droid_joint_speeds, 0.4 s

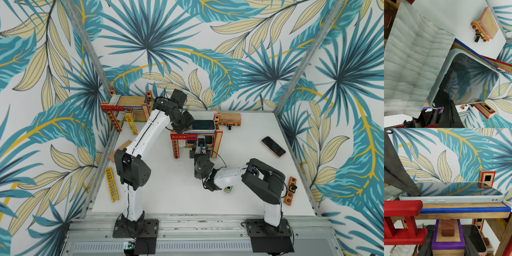R joints 59 112 54 63 59 -4, 365 11 193, 100 -1 2, -1 -100 0, 31. L joints -26 114 123 -72 18 -60, 403 58 249, 26 -46 -85, 43 -73 53, 0. Camera -114 65 896, 62 -2 -78, -1 -100 2

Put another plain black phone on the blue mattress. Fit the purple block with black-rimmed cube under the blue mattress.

[0.00, 0.00, 0.00, 0.00, 0.00, -0.01, 1.00, -0.01, 0.00, -0.01, 0.01, 0.01, 0.00, 1.00]
